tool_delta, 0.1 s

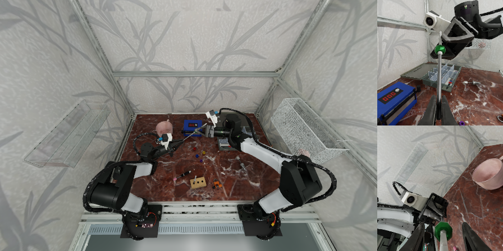R 45 528 399, -97 13 19, 22 76 61, 44. L -44 581 361, 92 -11 39, 39 0 -92, 6. Camera 798, -1 77 63, 100 1 0

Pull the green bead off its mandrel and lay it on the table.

R496502501500498501499 L499497499501500499494
